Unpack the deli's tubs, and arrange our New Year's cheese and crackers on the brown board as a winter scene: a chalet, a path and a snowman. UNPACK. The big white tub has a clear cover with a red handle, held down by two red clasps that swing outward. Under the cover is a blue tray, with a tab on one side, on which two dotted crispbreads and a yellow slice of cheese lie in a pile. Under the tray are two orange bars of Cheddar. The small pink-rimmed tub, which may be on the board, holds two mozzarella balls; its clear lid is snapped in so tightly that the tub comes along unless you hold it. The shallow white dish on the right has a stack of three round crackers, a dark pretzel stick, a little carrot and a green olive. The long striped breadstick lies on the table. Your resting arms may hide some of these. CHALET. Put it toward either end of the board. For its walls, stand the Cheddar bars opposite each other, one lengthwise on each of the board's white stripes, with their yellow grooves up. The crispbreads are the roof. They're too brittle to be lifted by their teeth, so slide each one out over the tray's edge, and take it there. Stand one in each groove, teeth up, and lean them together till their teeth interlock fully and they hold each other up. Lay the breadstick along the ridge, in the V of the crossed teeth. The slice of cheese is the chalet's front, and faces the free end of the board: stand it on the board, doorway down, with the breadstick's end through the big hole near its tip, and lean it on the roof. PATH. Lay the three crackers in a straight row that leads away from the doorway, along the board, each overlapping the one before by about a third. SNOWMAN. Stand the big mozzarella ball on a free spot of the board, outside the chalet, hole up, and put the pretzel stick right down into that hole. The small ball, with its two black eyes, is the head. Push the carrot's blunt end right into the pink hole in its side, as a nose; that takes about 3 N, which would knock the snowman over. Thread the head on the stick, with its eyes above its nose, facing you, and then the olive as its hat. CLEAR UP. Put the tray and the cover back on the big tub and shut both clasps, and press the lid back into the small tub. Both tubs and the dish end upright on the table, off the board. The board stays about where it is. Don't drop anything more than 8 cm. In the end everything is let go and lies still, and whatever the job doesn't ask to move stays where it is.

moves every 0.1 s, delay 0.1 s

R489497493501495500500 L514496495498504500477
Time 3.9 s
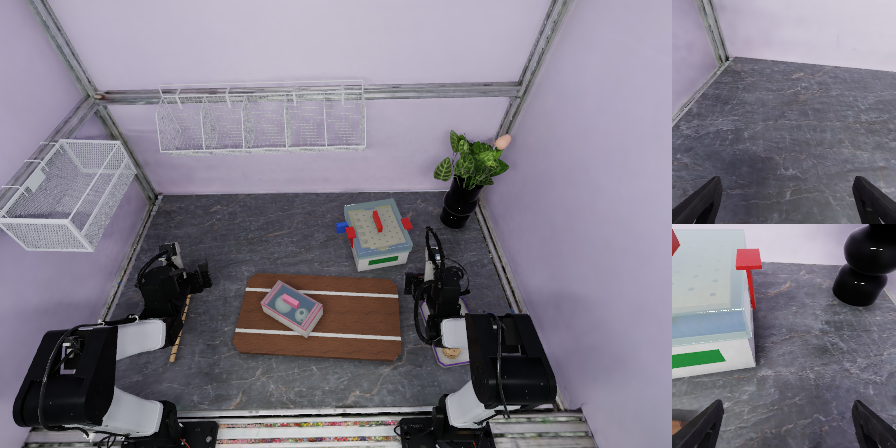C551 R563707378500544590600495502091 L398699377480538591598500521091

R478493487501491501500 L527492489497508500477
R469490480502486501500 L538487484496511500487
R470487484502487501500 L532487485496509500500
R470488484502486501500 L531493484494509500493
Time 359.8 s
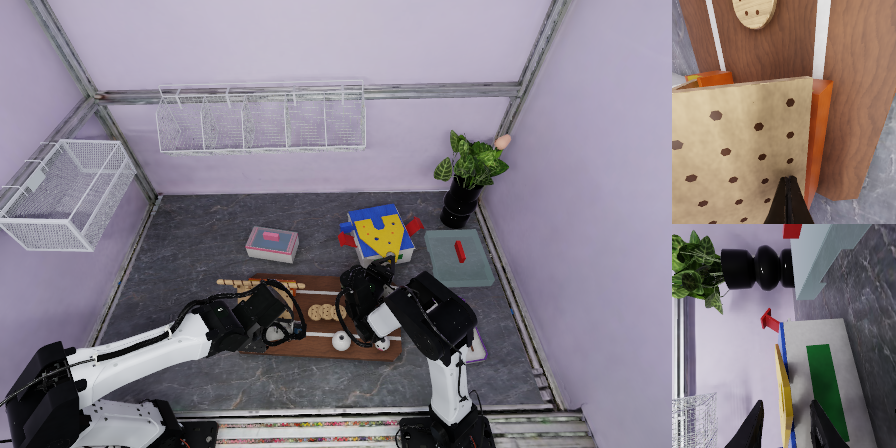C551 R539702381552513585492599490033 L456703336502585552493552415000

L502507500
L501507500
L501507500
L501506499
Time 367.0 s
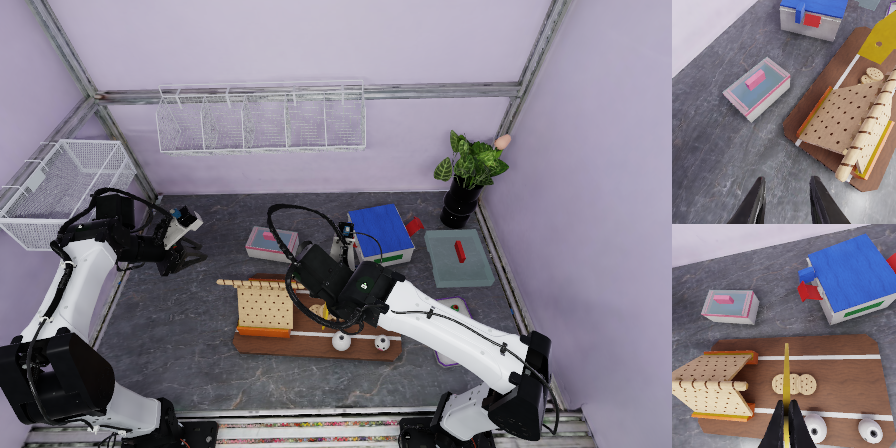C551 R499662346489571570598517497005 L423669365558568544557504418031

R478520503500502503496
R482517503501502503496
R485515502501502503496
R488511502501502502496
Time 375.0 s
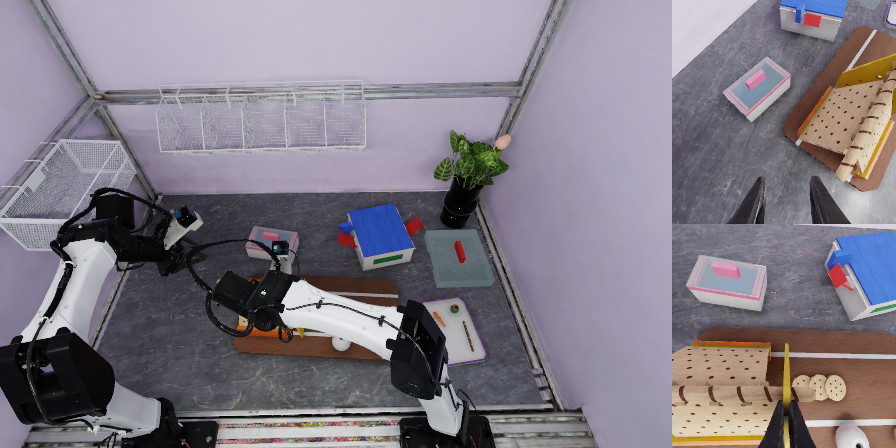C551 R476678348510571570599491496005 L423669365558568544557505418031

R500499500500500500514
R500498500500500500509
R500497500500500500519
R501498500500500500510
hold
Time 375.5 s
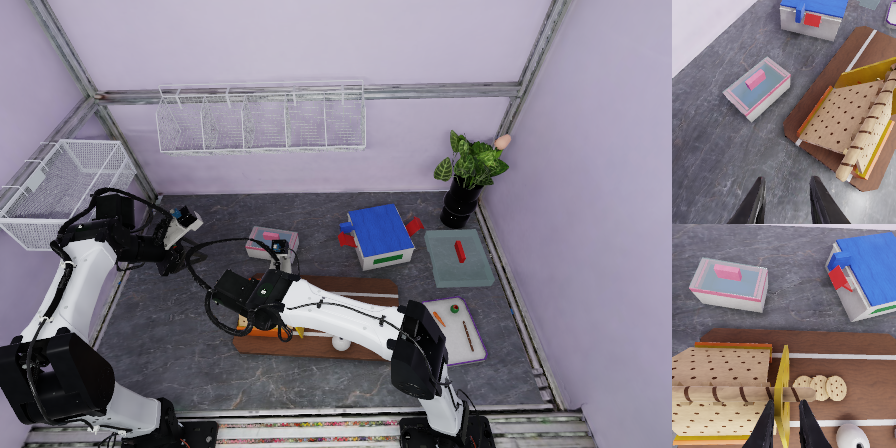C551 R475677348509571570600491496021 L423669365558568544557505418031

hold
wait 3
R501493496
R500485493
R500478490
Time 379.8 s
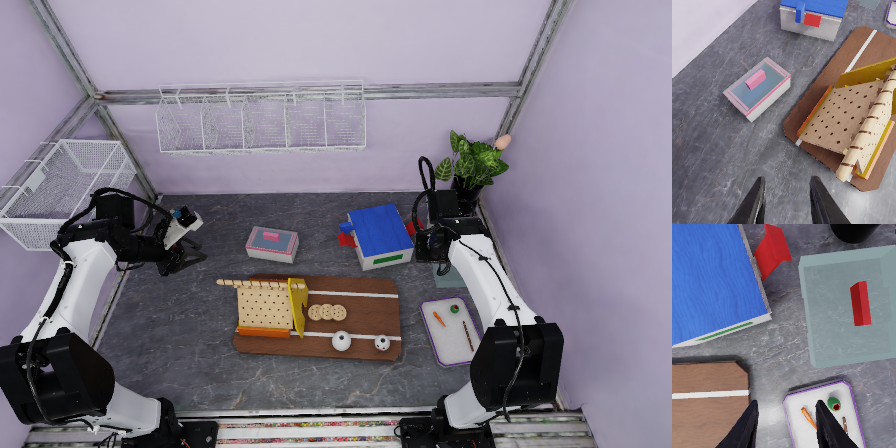C551 R561683373505590544600498492040 L423669365558568544557505418031

R526516524506491504500
R522516520505492503500
R520515522506491502500
R522513523507491502500
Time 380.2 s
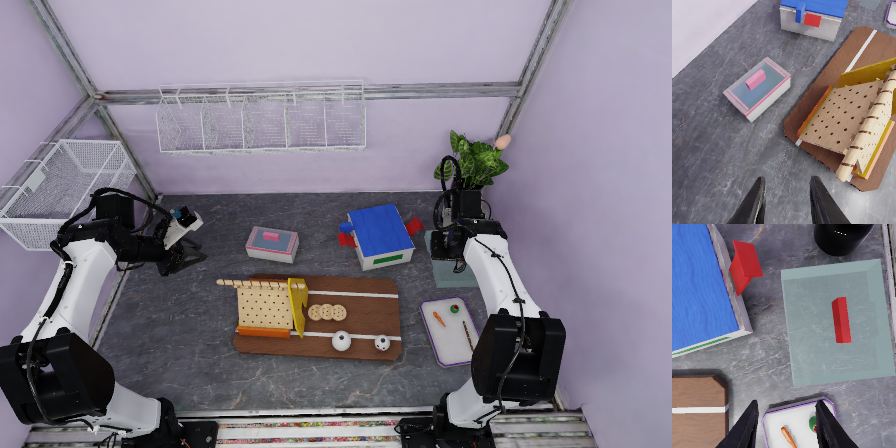C551 R571686377503588547600500494040 L423669365558568544557505418031

R528514526508491502500
R523512521507493502500
R521512523508492501500
R521512525509491501500
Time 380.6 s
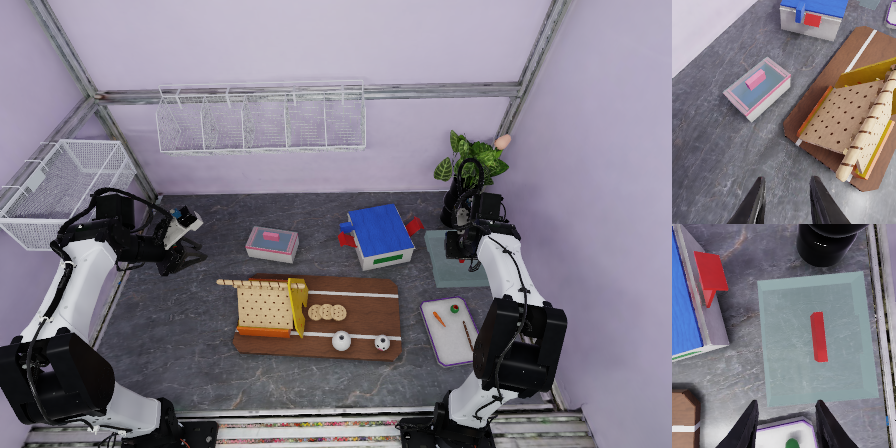C551 R581690382502587550600501496040 L423669365558568544557505418031

R522514526509491501500
R521518525508493501500
R513516525508493501500
R506513524507493501500
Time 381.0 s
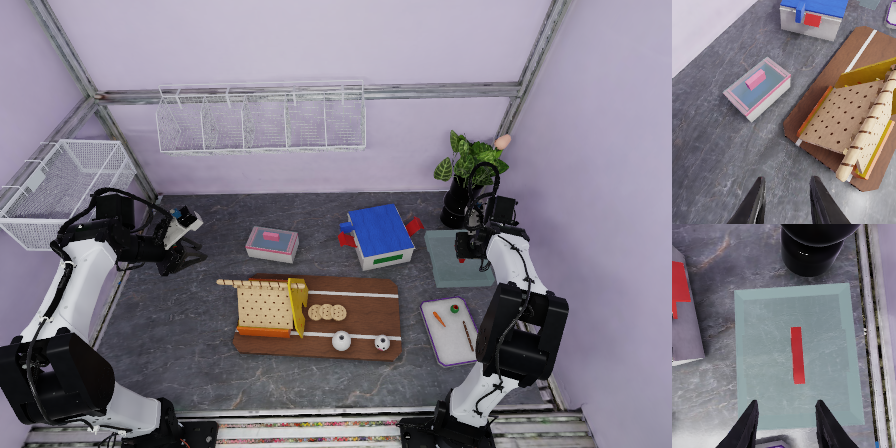C551 R589695386500585552600501499040 L423669365558568544557505418031

R501509520506494501500
R502508517506495501500
R502505517506496501500
R502506516506496501500
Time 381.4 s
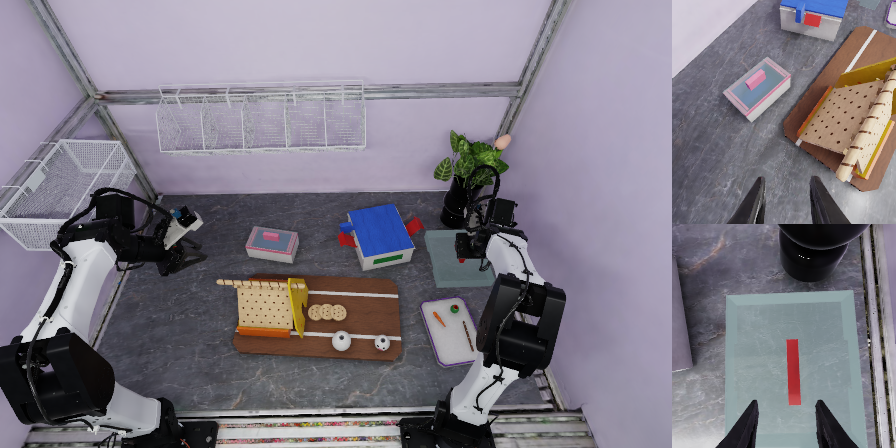C551 R591699390499584554600501501040 L423669365558568544557505418031

R501508515505496501500
R501507515505496501500
R501507514504496501500
R501507514504496501500
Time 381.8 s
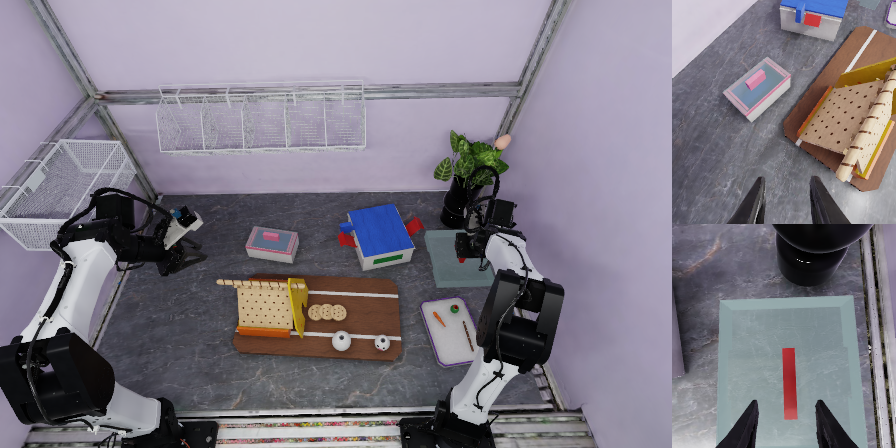C551 R591701392499584554600501501040 L423669365558568544557505418031

R501504512504496501500
R501500512505496501500
R500497512505497501500
R499497512505497501500
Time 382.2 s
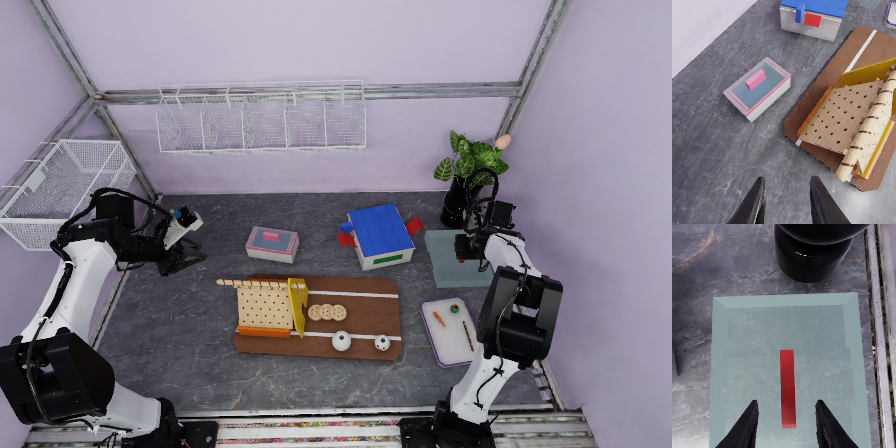C551 R592704392499584553600501502040 L423669365558568544557505418031

R499497511505497501500
R499498511505497501500
R499498509504497501500
R499498506503498501500
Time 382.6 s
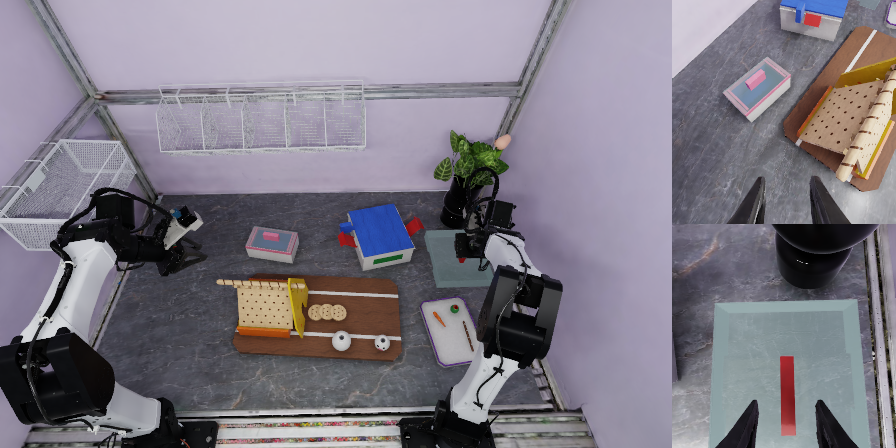C551 R592703394498583555600501503040 L423669365558568544557505418031

R500498503
R500498501
hold
hold
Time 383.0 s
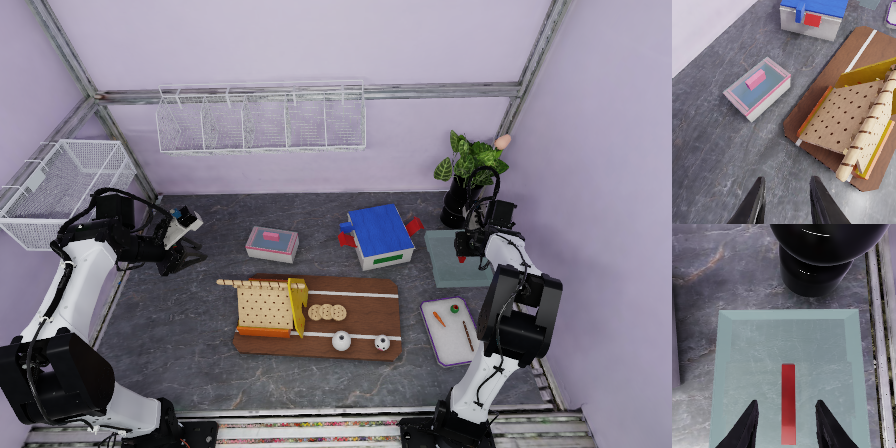C551 R592703395496582557600502504040 L423669365558568544557505418031

hold
R500507500500500500492
R500513500500500500492
R500517500500500500495
R499521497
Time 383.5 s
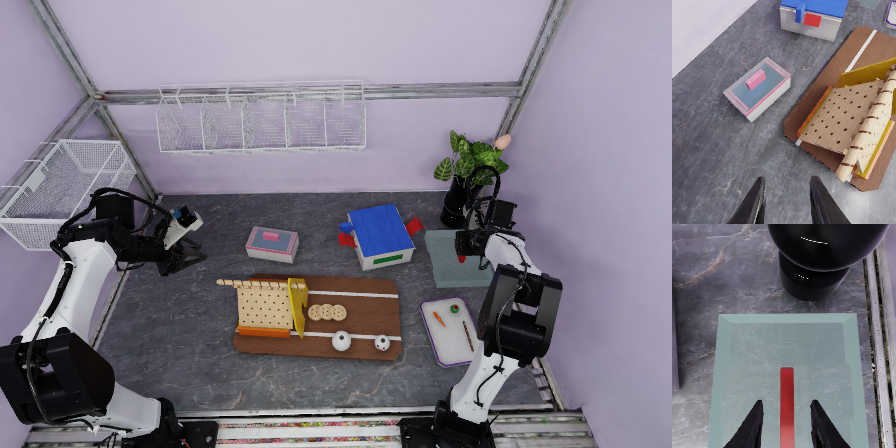C551 R592703396496581559600501504034 L423669365558568544557505418031

R499523495
R499521494
R499519495
R498519494
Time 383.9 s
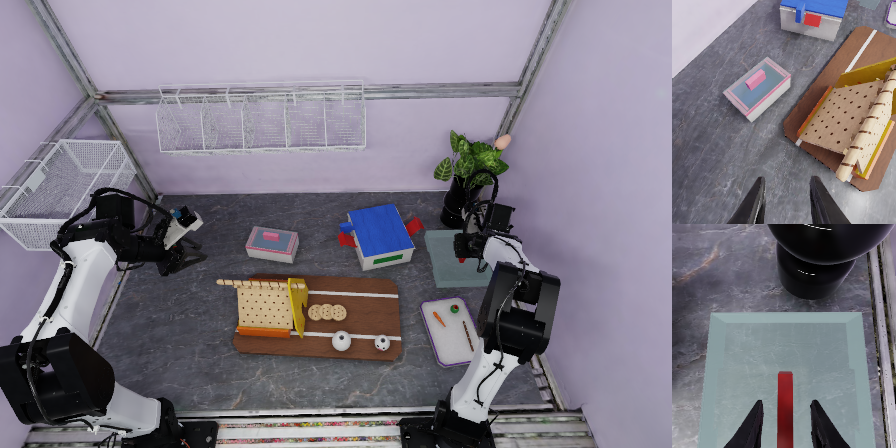C551 R592706397497581559600501504034 L423669365558568544557505418031

R498519494
R497517493497500501500
R498514494497500501500
R498512494
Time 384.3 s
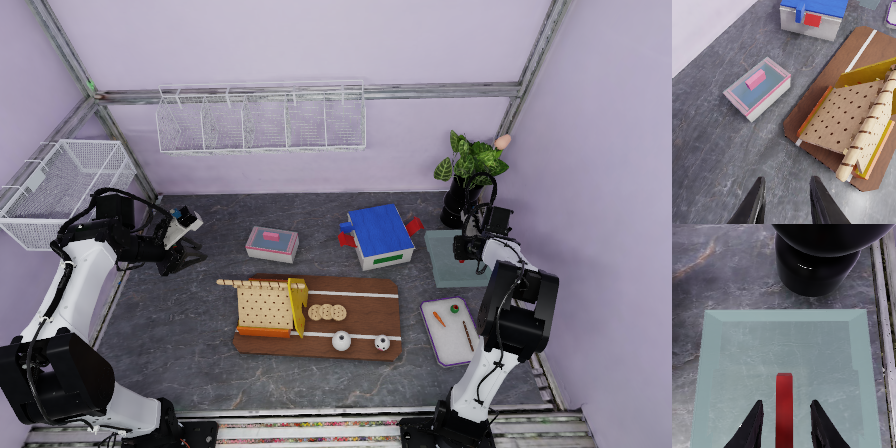C551 R592708397497580559600501504034 L423669365558568544557505418031

R497512493
R497511493
R497511493
R498510494
R499507496
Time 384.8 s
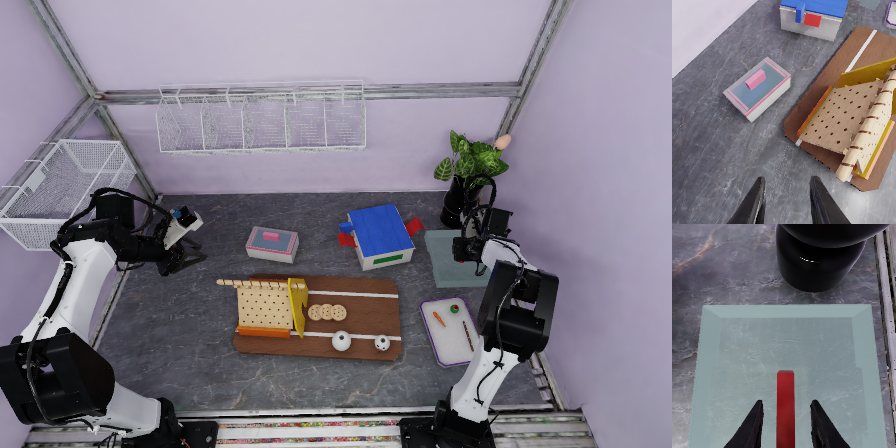C551 R592710396496581558600501504034 L423669365558568544557505418031

R499504498
R499501499
R500500499
hold
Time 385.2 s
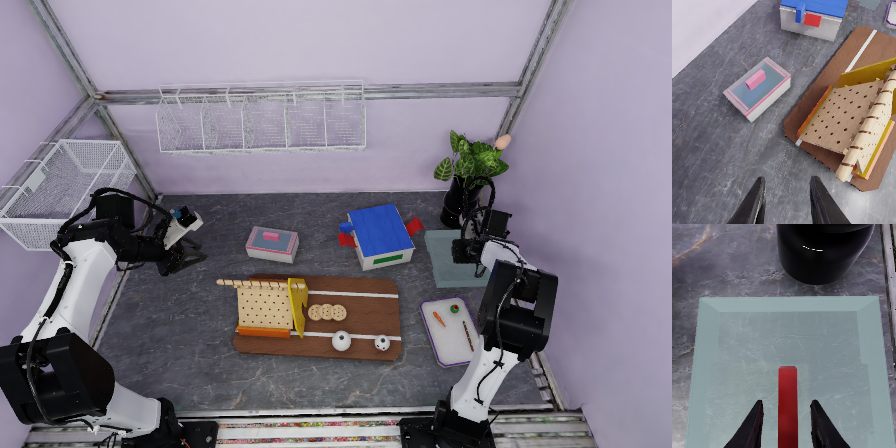C551 R592711395496582557600502504034 L423669365558568544557505418031

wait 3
R500499500500500500466
R500499500500500500466
R500499500500500500487
R500499500500500500489
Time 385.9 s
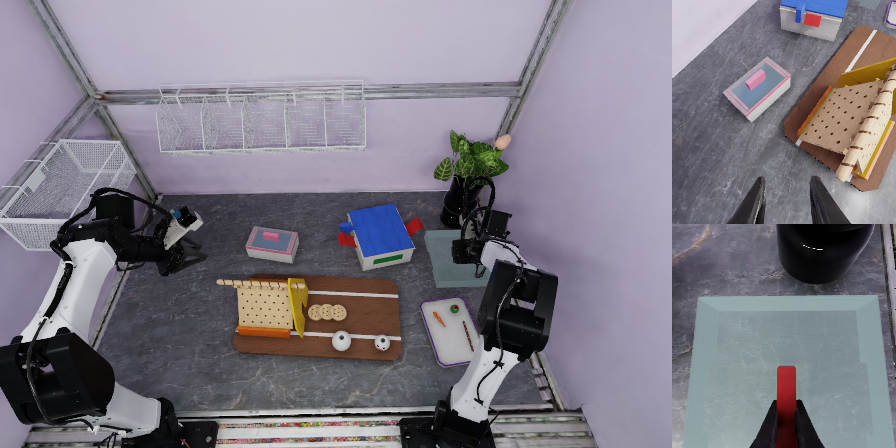C551 R592711395496582557600502505012 L423669365558568544557505418031

R500500500500500500489
R500499500500500500489
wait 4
R499481497
R499463494
R498445490
R497429488
R496419490505500498490
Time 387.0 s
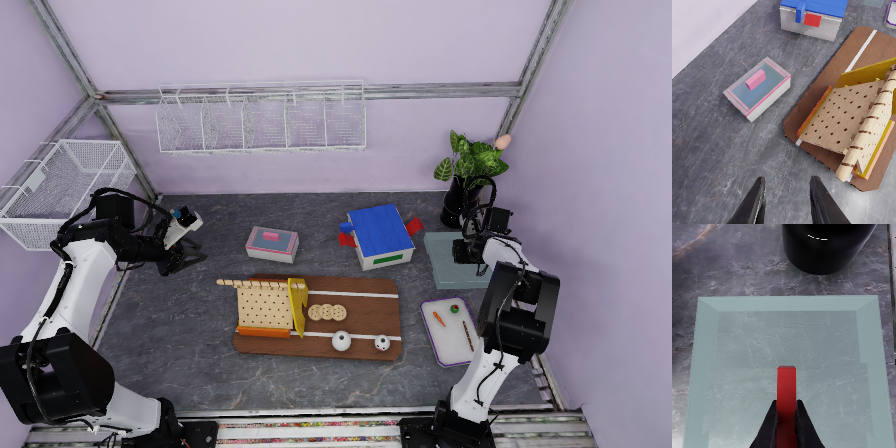C551 R591708392494585552600504505012 L423669365558568544557505418031

R496417491507501497490
R494422488507501498490
R492428486505501498490
R494446490504501498490
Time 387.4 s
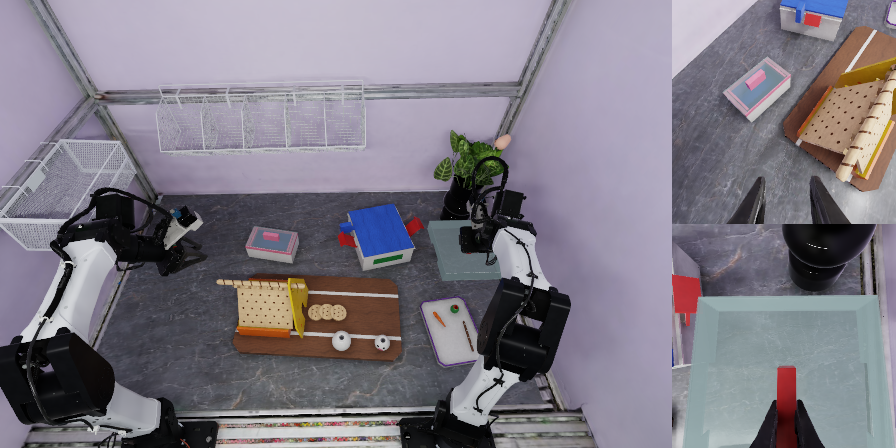C551 R589690388494584554600504505012 L423669365558568544557505418031

R497460495505501498490
R499472499505501498490
R499477501505501498490
R500475504507501497490
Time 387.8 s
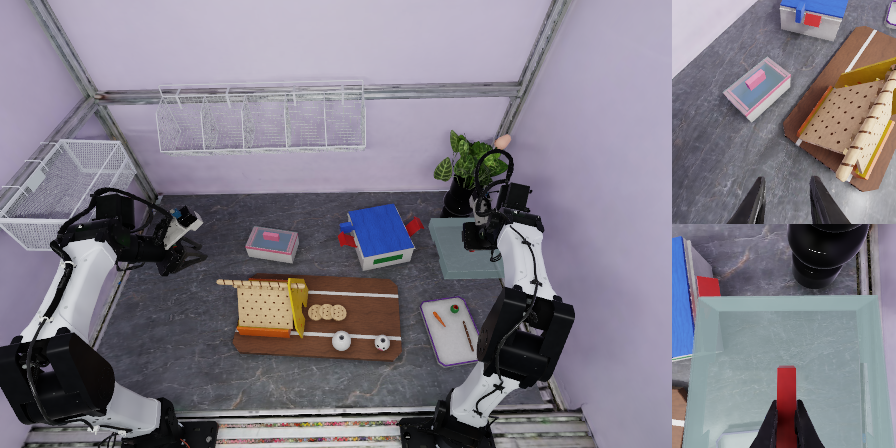C551 R588684385494585552600505505012 L423669365558568544557505418031

R501474506508501497490
R501474506508501497490
R501477507507500497490
R501484506505500498490
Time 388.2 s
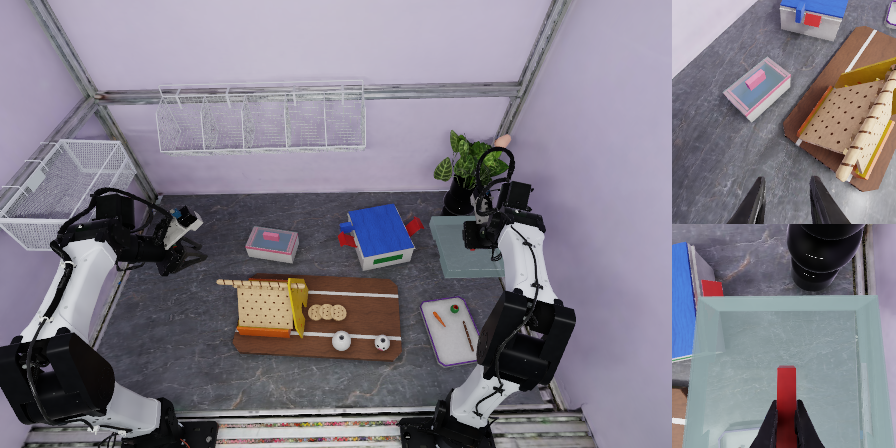C551 R588682385495584553600504504012 L423669365558568544557505418031

R501495504
R501502502
R501504501
R501504501
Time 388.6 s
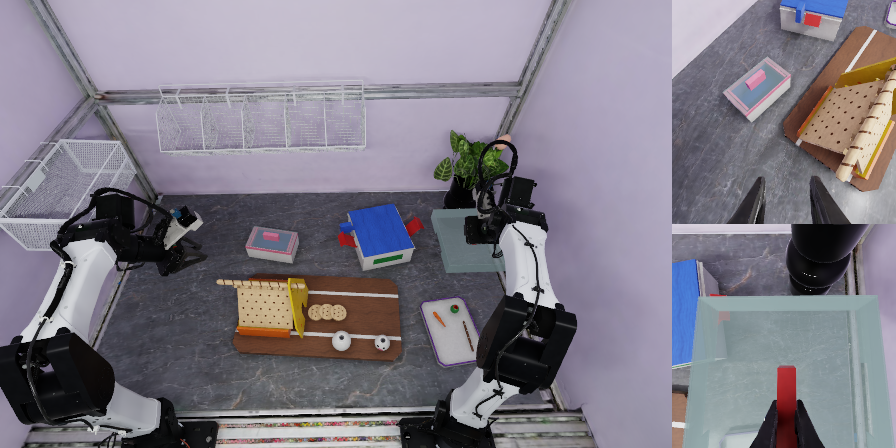C551 R588677386496582557600502504012 L423669365558568544557505418031

R500504501
R500504500
R500505500
R500505500
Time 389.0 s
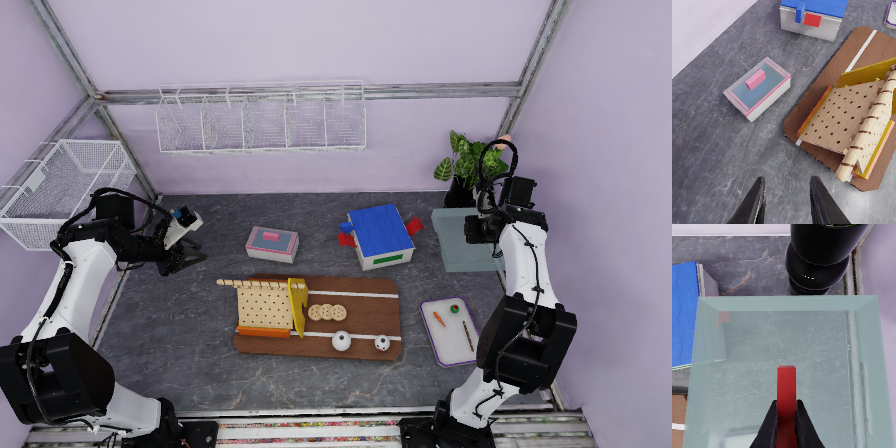C551 R589676387496581558600501504012 L423669365558568544557505418031

R500505499
R500505499
R500505499
R500505499
R500505499
R500504499
R500503500
hold
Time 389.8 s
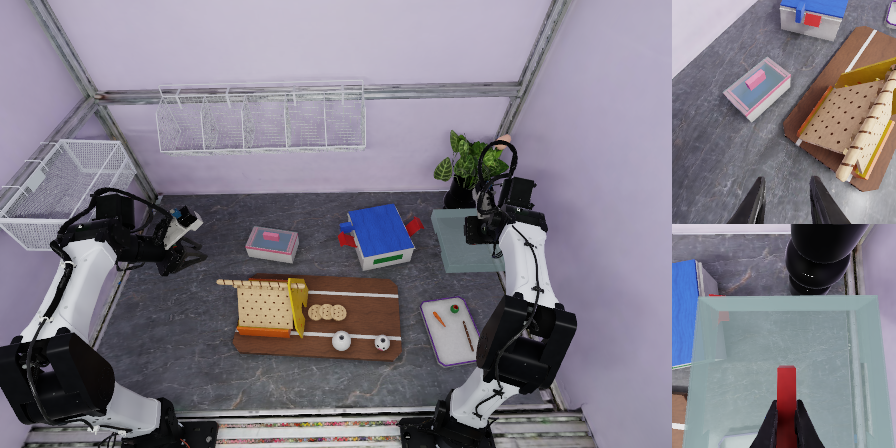C551 R588677387496582558600501504012 L423669365558568544557505418031

hold
R485499502500498500490
R470497503501496500490
R459494504501494500490
R454493502501494500490
R457489500502496500490
